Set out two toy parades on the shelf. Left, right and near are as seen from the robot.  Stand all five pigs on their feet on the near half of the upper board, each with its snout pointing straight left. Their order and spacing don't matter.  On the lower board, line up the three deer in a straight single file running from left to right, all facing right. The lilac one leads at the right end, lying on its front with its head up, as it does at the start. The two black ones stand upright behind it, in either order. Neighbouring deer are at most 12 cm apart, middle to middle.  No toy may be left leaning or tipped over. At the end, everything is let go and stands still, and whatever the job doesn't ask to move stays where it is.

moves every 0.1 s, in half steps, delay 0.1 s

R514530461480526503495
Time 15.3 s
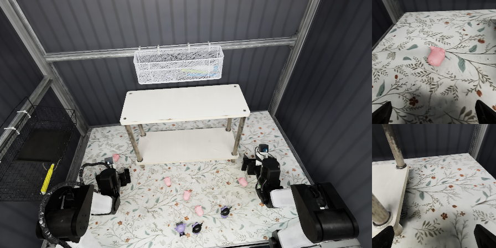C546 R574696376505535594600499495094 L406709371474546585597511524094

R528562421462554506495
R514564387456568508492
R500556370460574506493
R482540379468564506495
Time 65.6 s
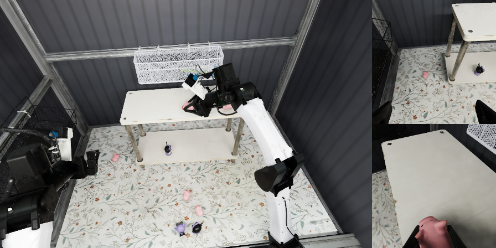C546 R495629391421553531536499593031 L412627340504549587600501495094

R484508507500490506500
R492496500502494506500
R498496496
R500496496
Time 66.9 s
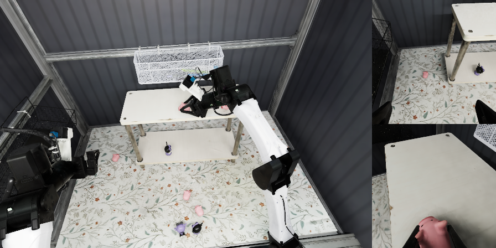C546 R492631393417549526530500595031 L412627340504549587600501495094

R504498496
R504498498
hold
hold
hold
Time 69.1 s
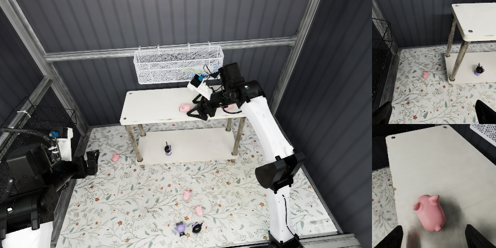C546 R501629391419553527531500595073 L412627340504549587600501495094

R496440386526480499500
R467476348520468497500
R465538346510464492495
R476576371508466492495
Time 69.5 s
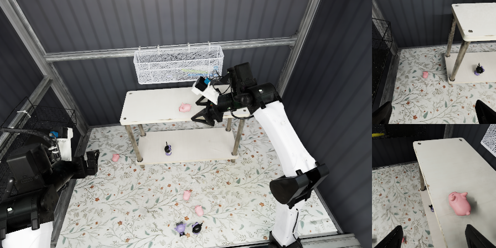C546 R501621372417551524521490597073 L412627340504549587600501495094

R497614400502472490492
R506626416500474492494
R502624416502472494500
R498620410504470496500
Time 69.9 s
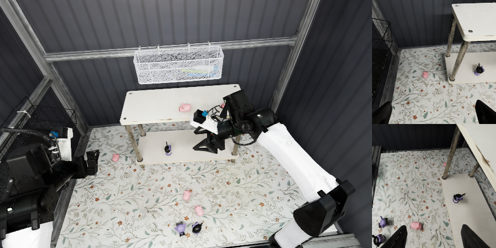C546 R501639354419558511507491599064 L412627340504549587600501495094

R499618406506470498500
R501618406504470500500
R502620410504472500500
R502622412502472500500
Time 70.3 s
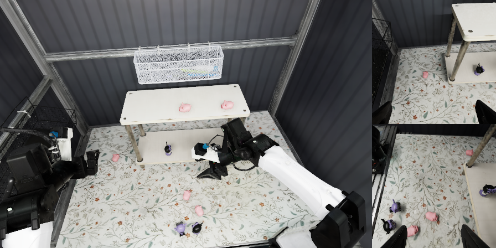C546 R502660339421562500493491599063 L412627340504549587600501495094

R502624410502472500500
R502624408502472500500
R509624404496474500500
R515626401492476496500
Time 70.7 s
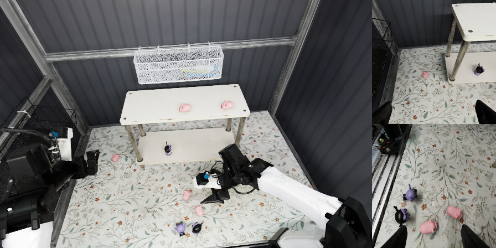C546 R504682324424565490480492598063 L412627340504549587600501495094

R516602417490480496500
R515580431490484496500
R510550454492488498500
R512538463492492498500
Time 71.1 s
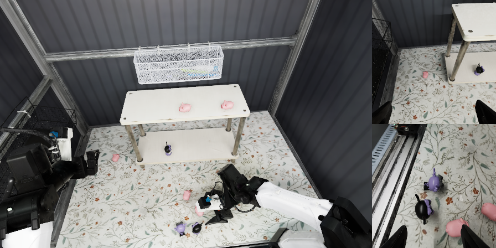C546 R506697312428567481471496595063 L412627340504549587600501495094

R509528470490494498500
R511524473490496498500
R509518476490496498500
R511518475488496495500
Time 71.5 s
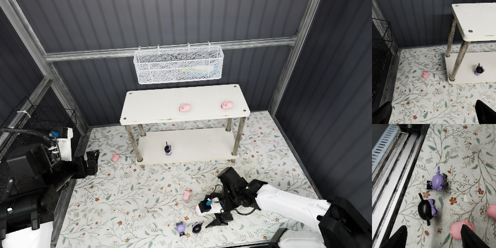C546 R506699311428567480469495595063 L412627340504549587600501495094

R511518475488496495500
R511518475488496495500
R511516477488496495500
R507512482490498498500
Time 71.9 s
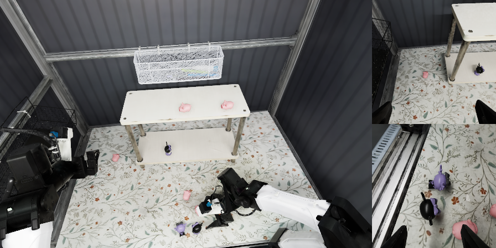C546 R506700310429567479468496595063 L412627340504549587600501495094

R505508488494498498500
R502506492
R502502496
hold
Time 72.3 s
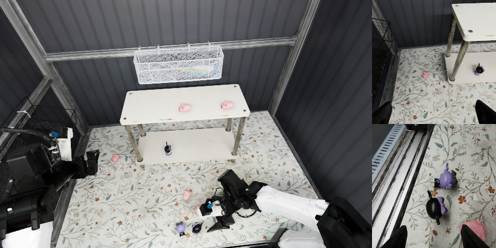C546 R507701308429567476467499594063 L412627340504549587600501495094

hold
hold
hold
R477504515506504506495
R455510526510506510495
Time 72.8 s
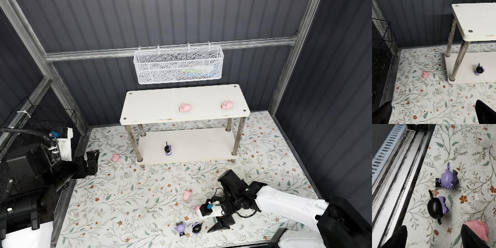C546 R507701308430567476467500594062 L412627340504549587600501495094

R445524519510506510494
R447534513508506506500
R460536506506506502500
R468538506504506500500
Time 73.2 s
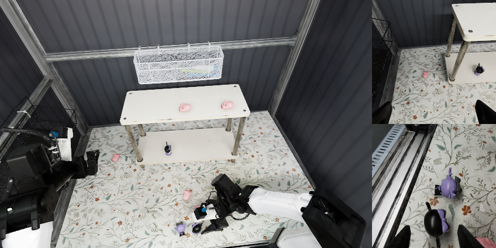C546 R501706306429565474465499594056 L412627340504549587600501495094

R476532507504506498500
R482526507504506498500
R486516509506506498500
R489510512506506498500
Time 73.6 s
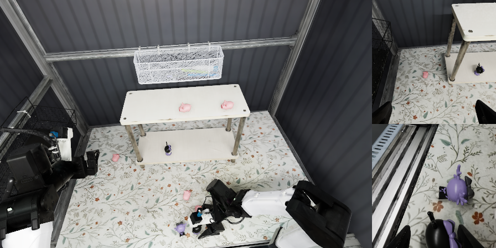C546 R498712304430566471464502593056 L412627340504549587600501495094

R493506514506506498495
R495504516506508500495
R495504516506508500492
R495504514506508498492
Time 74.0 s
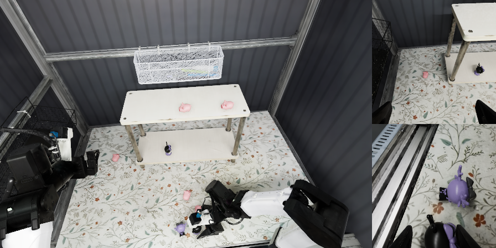C546 R498712304430566472464502593050 L412627340504549587600501495094

R495502514504506498492
R495502512504506498492
R498500510502504500492
R498500506502502500492
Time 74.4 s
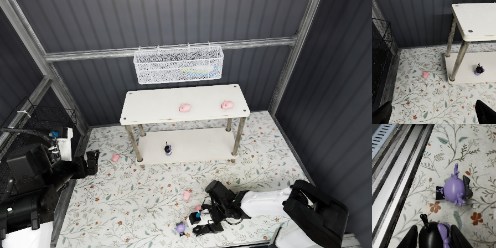C546 R498713305430567474466500594038 L412627340504549587600501495094

R498498504502500500492
R500500502500500500492
R500500502500500500495
R500500502500500500495
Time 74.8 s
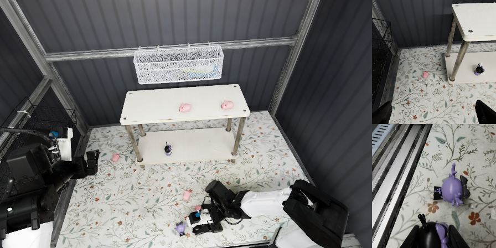C546 R497713305430567475466500594035 L412627340504549587600501495094

R508492494496500494506
R519484485490500490500
R515462489492500492500
R506442496498500498500
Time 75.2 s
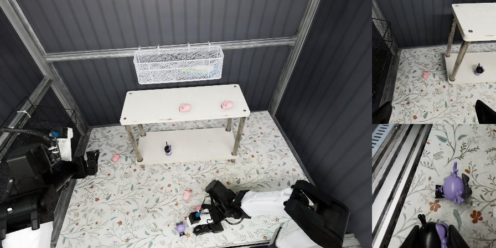C546 R499713304432568474466503594035 L412627340504549587600501495094

R492432504
R490436508504500506500
R494454504
R498464500502500504500
